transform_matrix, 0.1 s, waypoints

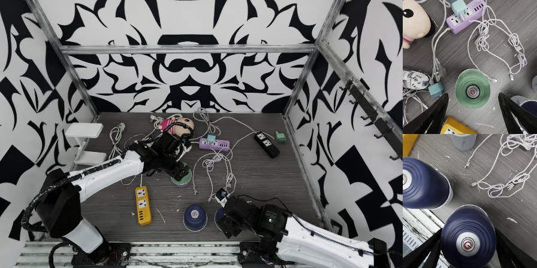R 109 -162 102, 37 32 -87, 66 -75 0, 81. L 300 33 141, 35 -32 -88, -68 -74 0, 88. Camera -124 -55 883, 63 -1 -78, -1 -100 1
right matrix: 0.658 0.657 0.367 0.109 0.574 -0.754 0.321 -0.162 0.488 -0.001 -0.873 0.102; gripper: 0.081
left matrix: 0.650 -0.675 0.349 0.300 -0.596 -0.738 -0.318 0.033 0.472 -0.001 -0.882 0.141; gripper: 0.088

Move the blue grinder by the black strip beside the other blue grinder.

right matrix: 0.661 0.658 0.361 0.108 0.575 -0.753 0.320 -0.162 0.482 -0.004 -0.876 0.102; gripper: 0.068
left matrix: 0.643 -0.679 0.353 0.302 -0.597 -0.734 -0.324 0.032 0.480 -0.002 -0.877 0.119; gripper: 0.090
